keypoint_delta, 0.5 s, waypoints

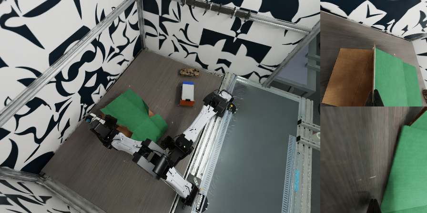R 17 930 291, -56 71 44, -61 -70 37, 0. L -289 827 411, -20 48 86, 48 -71 51, 3. Camera 944, 0 87 50, 100 0 0

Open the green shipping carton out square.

R500499500501502500501502500 L531489474493505496497498500
